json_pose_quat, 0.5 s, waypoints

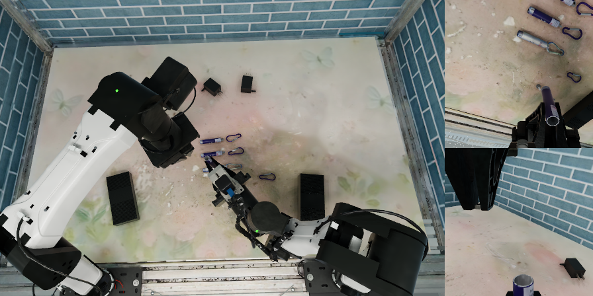R 259 17 165, 81 59 4, 57 -79 21, 12. L 264 70 225, -2 -23 -97, 54 -82 18, 7. Camera 52 -13 828, 35 0 -94, -3 -100 -2
{"right": {"position": [0.259, 0.017, 0.165], "rotation": [0.151, -0.630, -0.284, -0.707], "gripper": 0.012}, "left": {"position": [0.264, 0.070, 0.225], "rotation": [0.106, 0.954, 0.278, -0.042], "gripper": 0.007}}

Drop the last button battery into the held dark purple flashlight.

{"right": {"rotation": [0.151, -0.630, -0.283, -0.707], "gripper": 0.000}, "left": {"position": [0.262, 0.029, 0.203], "rotation": [0.118, 0.947, 0.293, -0.064], "gripper": 0.000}}
